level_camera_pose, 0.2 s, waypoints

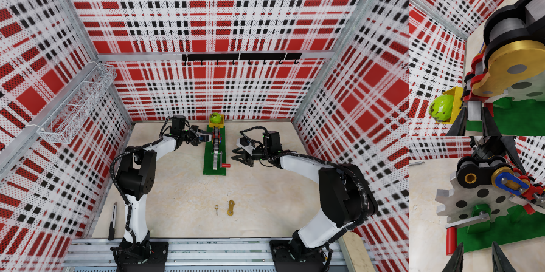R 138 655 426, -88 40 25, 26 -4 97, 31. L 16 643 541, 89 33 32, -3 73 -68, 18. Camera 806, -1 77 64, 100 1 0
R535664356412540525526496597031 L504661385589533532497573432018

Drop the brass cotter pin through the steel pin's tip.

R534666345421556524544525586030 L504661385589534530496572431003
